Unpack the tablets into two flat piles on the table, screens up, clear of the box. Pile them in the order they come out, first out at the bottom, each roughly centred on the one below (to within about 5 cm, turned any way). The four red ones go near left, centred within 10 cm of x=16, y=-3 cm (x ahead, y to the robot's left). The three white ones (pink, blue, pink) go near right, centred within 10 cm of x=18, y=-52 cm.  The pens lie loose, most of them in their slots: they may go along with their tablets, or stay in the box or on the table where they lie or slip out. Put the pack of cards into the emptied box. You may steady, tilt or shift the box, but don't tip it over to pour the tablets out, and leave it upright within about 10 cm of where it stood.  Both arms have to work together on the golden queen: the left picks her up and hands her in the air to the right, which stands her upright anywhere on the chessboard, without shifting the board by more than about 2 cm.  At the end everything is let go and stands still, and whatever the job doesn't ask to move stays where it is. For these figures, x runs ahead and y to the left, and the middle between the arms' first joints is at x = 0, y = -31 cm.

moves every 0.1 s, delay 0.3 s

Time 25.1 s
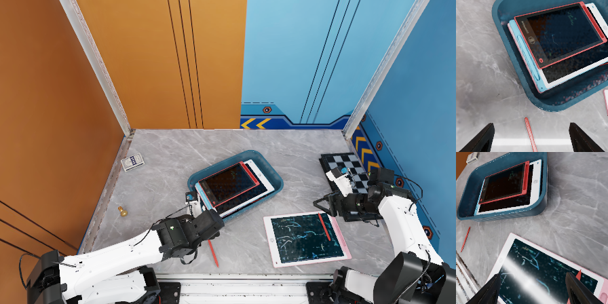C550 R579680349438567540576539552069 L478689334510577563598480508078

R483486518512488505495 L469499504506505505500
R481486520513486506500 L461502504506505506500
R484487517511489505500 L473499503505506504500
R484486517512489505495 L476497503505508504493
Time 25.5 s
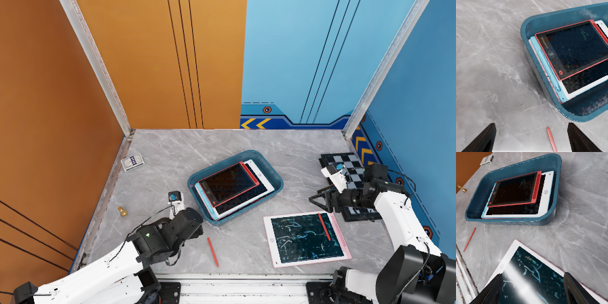C550 R575678353432562539569537562065 L465687336507572569598482509076

R482485517512488505495 L474499504505509505493
R480485519513486506500 L466500504506508505500
R484488516511489505500 L480497504506510503500
R483488515511489505495 L485495505507514503500
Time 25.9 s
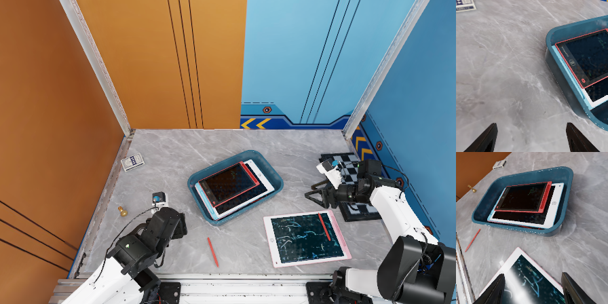C550 R570677357425555537561534572059 L449688337501568573598486512070

R482487515512488505495 L484494508508515503500
R479486518513486506500 L473493509510513504500
R484488515511489505500 L487491509510515504500
R484488515511489505495 L491488512512519504493
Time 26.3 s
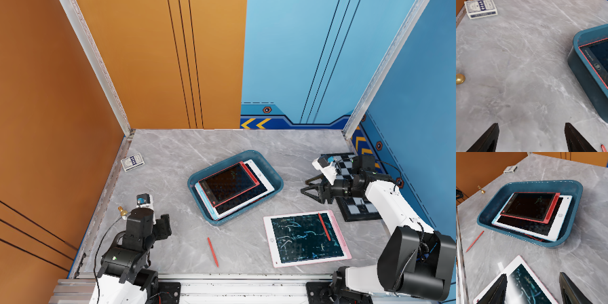C550 R567675360421551534553531579056 L438689337497567574598489514070

R482487515512488506495 L488487514513519505493
R479486517512486506500 L473488514514515505500
R483489513510489506500 L484487514513516506500
R483489513510489506495 L485484516515517507500
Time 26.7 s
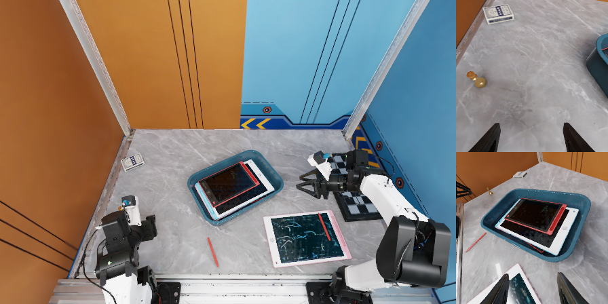C550 R562674364416545530544526586051 L426690337494564576598491515066

R482489513511488506495 L481481516516516509500
R479488516512486506500 L467482515516512509500
R483490512510489506500 L475481514515511509500
R483490511510489506495 L474481516516512512493
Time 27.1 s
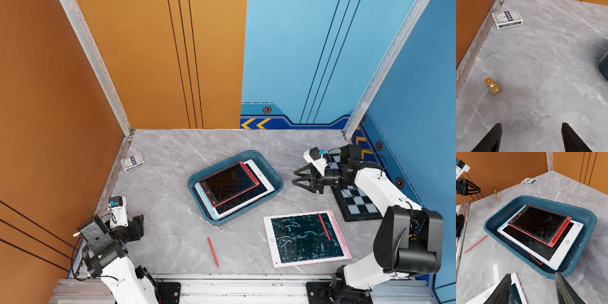C550 R558672368412540525535521591047 L416691338497562579599491512064

R482490511510488506495 L470482517517511514493
R479489514511487507500 L463485516517509514500
R482492510508489506500 L470485514515509512500
R485493507506490506495 L480487513514508512500
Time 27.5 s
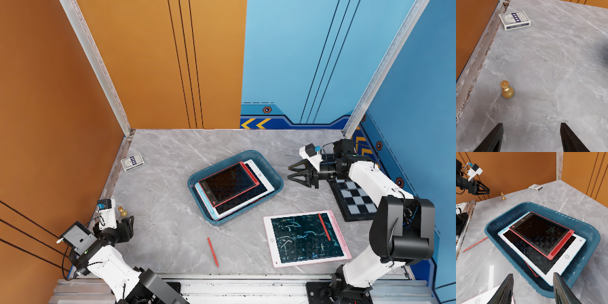C550 R554670372408535519525514596042 L407694339499558581599490509059

R487493506505491505495 L487487513514508513500
R487494506505492505500 L491494512512507511500
R488496503504492505500 L495501508510506508500
R489496502503493504500 L498501506508505506500
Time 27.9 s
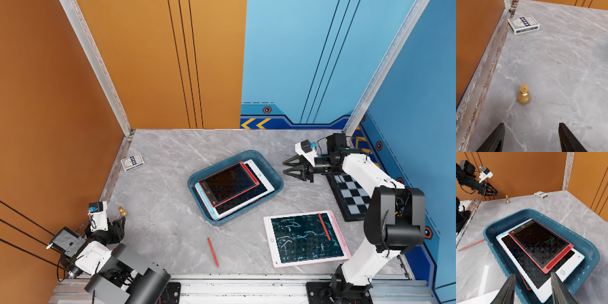C550 R550668376406530514516506599038 L399698340499554584599492506058

R490496503502494504500 L497497506508505506500
R491497502501495504500 L497495506508505506500
R491498502501495504500 L499496505508505505500
R491498502501495504500 L500497504508505504500
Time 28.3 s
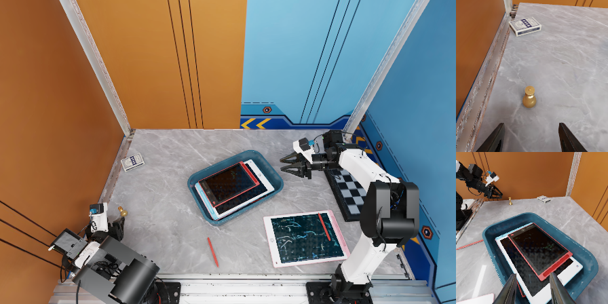C550 R548667377404528510510501599036 L397702341498551586600496504058

R491498503501495503500 L500497504507504504500
R492498502500496503500 L501495505507504504500
R493499501500496503500 L501492505507504504500
R494500500499497503500 L502490505507504504500
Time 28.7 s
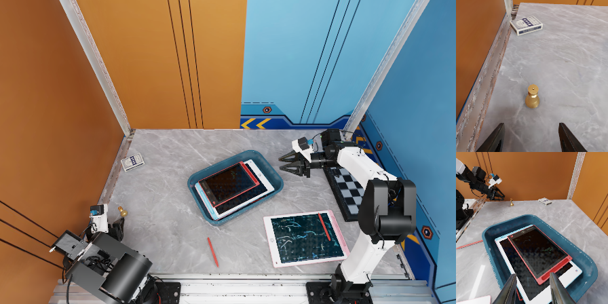C550 R547666378404526508508499600036 L396704342498551586600497504058

R495500500499497503500 L502490504506504503500
R495500500498497503500 L503491504506504502500
R495500500498498503500 L504491504506504501500
R495500500498498502500 L503492503505504501500
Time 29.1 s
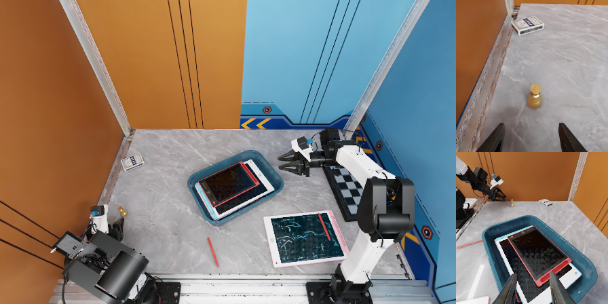C550 R546666378404526507507498600036 L395705342497550587600499504058

R497500499 L503494502503503501500
L502497501
hold
hold
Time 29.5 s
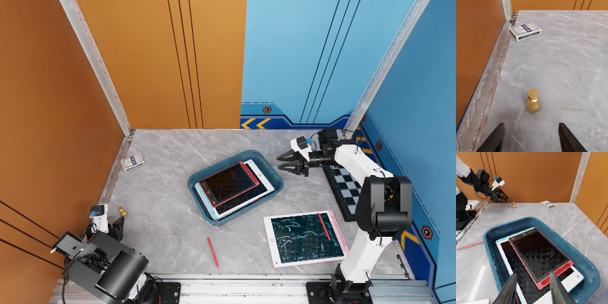C550 R545666378403524505505499600036 L396703343499546589600499501058

hold
hold
L499509506
L499519512
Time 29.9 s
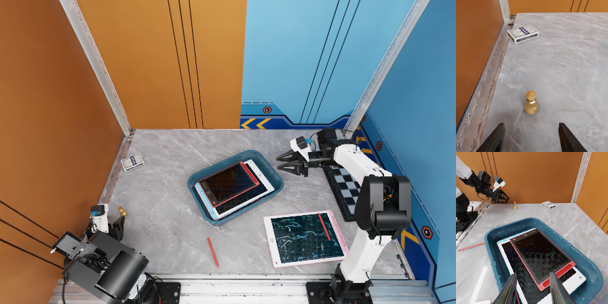C550 R545666378403524504504500600036 L396703343500545589600500500058

L499528517
L498529518
L492517515501496503500
L488509516502496505500
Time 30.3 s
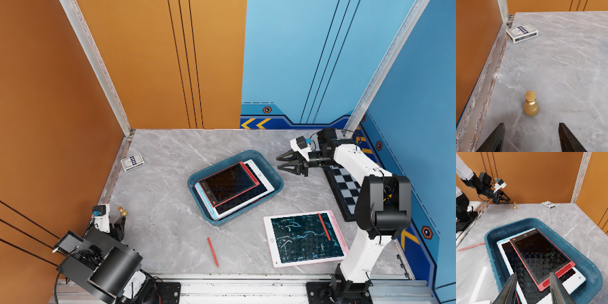C550 R545666378403524504504500600036 L397706344502545589600499498058

L488506515502496504500
L490508515501496503500
L491508513500496502500
L491506512500496502500
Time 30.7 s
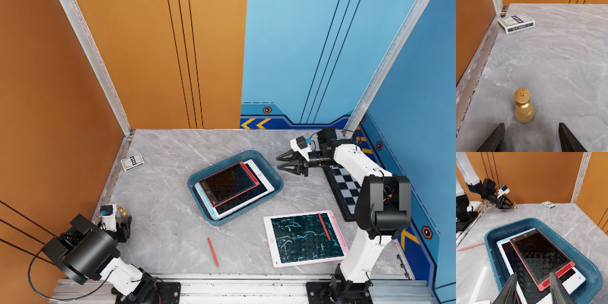C550 R545666378403524504504499600036 L398714349504545589600498497058

L491503509500496502500
L491504508499496502500
L492506508499496501500
L493507509499496500500
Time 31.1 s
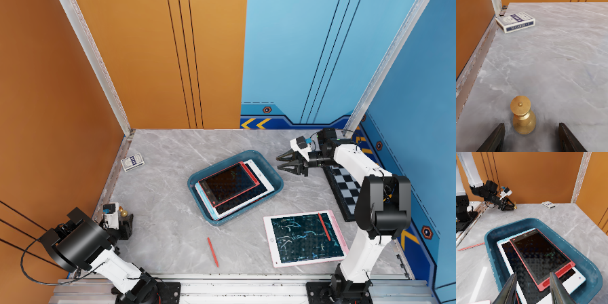C550 R545666378403524504504499600036 L398716352503544590600499497058

L493507508498496500500
L494508506497496499500
L494508504497496499495
L494508502497496499495
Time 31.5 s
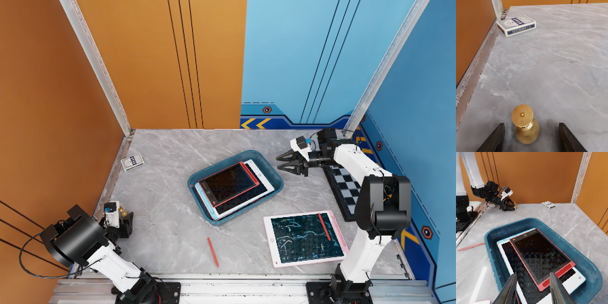C550 R545666378403524504504499600036 L397716354502542591600501497058

L494508501496496498494
L494508501496496498494
L495508501496496498494
L496508500496496498494
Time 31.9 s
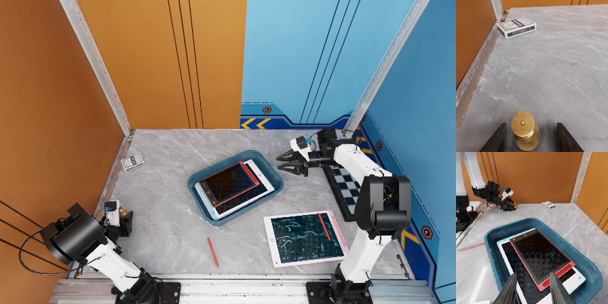C550 R545666378403524504504499600036 L397716355502542591600502497053

L498508498496497498494
L499507497497497498494
L500507497497498498494
L501507497497498498494
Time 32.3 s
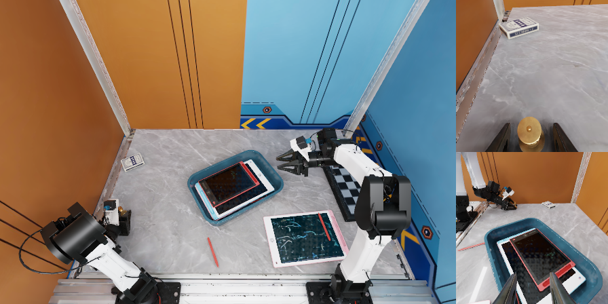C550 R545666378403524504504499600036 L396716356501542591600502498045

L502507497497499498494
L502506497498499498494
L502506497498499498494
L503506497498500498494
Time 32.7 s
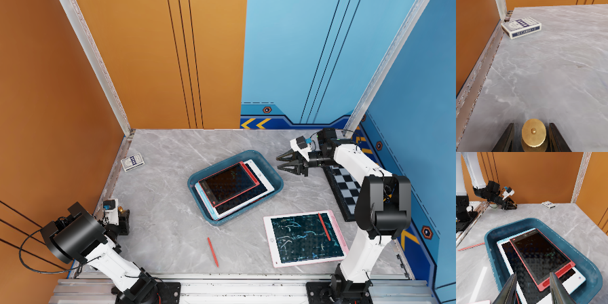C550 R545666378403524504504499600036 L395716356500542591600502499037

L503506496497500498494
L504506496497500498494
L504506496498500497494
L505506496498500497494
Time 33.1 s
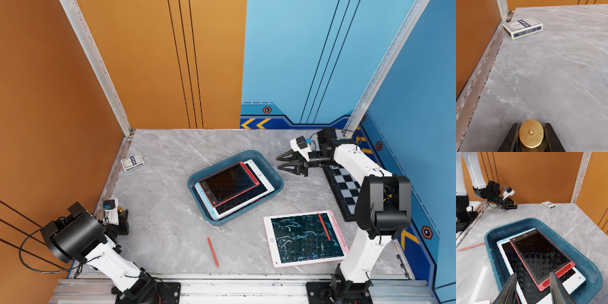C550 R545666378403524504504499600036 L395716356499542591600503500029

L505506496498500497495
L505506496498501497495
L505506496498501497507
L505506496498500497500
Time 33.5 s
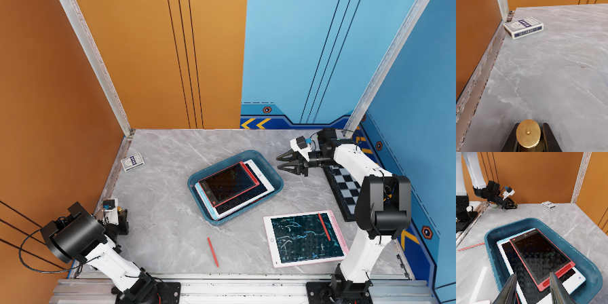C550 R545666378403524504504499600036 L395716356498542591600503500025

L506506497498501497500
L505506497498501497500
L505506496498500497500
L505506496498500497500
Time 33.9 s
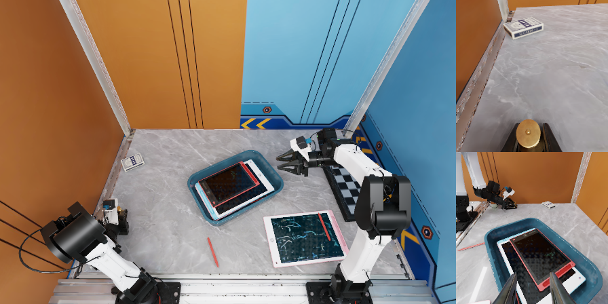C550 R545666378403524504504499600036 L395716356498542591600503500025

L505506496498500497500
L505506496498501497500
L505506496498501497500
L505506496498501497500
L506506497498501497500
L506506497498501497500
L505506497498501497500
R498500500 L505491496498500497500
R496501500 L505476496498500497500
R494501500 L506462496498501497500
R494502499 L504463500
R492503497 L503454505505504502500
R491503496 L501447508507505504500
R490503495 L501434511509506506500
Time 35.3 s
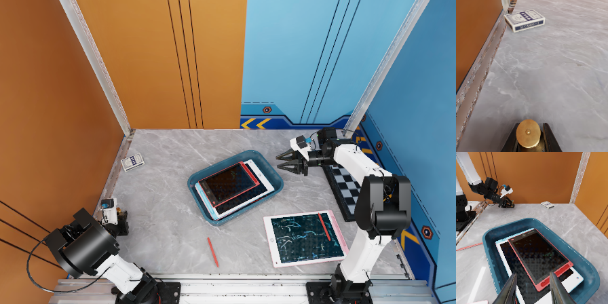C550 R545666379403524505505498600036 L396714353498550587600497504025

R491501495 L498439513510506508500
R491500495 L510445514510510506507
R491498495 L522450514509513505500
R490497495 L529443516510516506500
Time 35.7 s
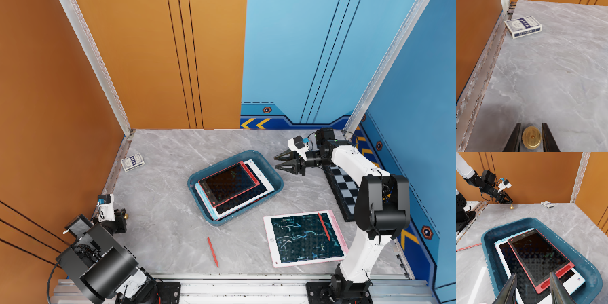C550 R543668380403524504505500600036 L397702352499552586600496504022

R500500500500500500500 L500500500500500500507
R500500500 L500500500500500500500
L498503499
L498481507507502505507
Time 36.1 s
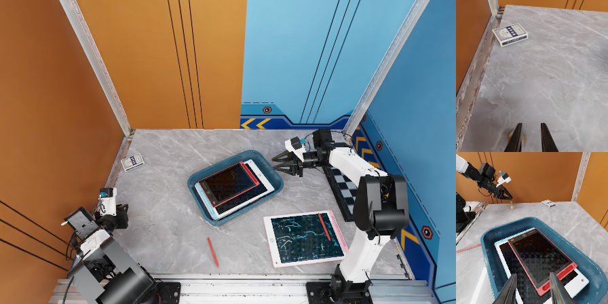C550 R541669380403524504505502600036 L404697353506554584600493497019

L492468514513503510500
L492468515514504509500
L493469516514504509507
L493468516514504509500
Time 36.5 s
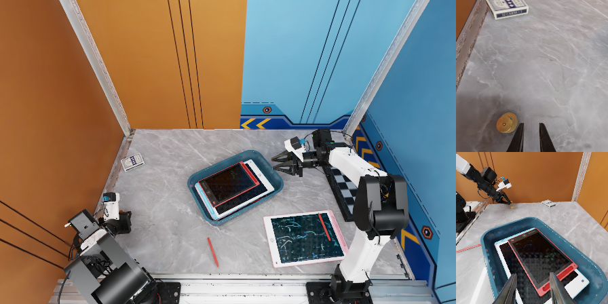C550 R541669380403524504504501600036 L405706349507563577599485503017

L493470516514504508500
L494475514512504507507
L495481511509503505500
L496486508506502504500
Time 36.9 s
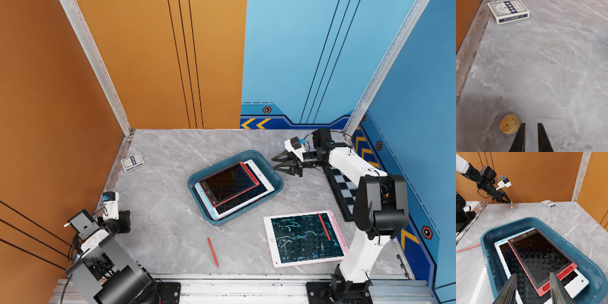C550 R541669380403524504504501600036 L404703350506560580599488502014

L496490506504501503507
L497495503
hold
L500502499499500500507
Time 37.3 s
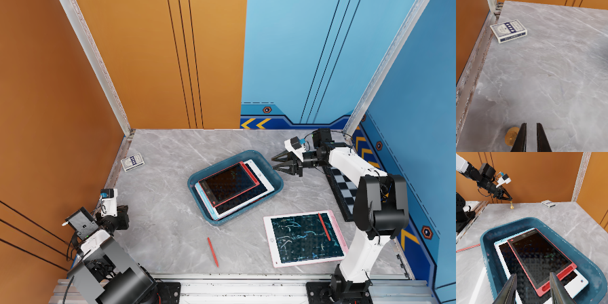C550 R541669380403524504504501600036 L404699353506555583600491499011

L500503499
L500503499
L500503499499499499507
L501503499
